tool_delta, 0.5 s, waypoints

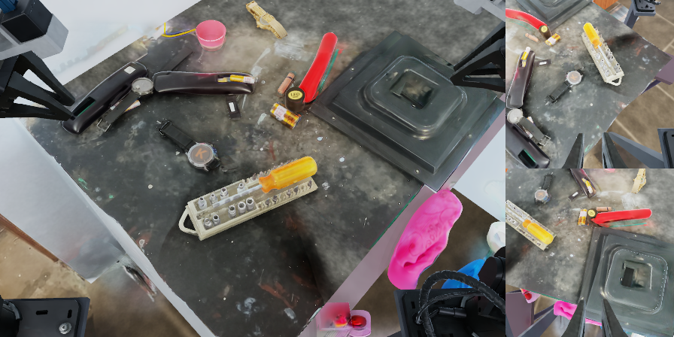R 266 370 352, -56 77 31, 48 0 88, 15. L -217 376 300, 71 70 -1, 2 -3 -100, 18. Camera 569, 1 87 50, 100 -2 0

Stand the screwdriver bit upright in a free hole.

R500500500500500500499 L501501499501500501501
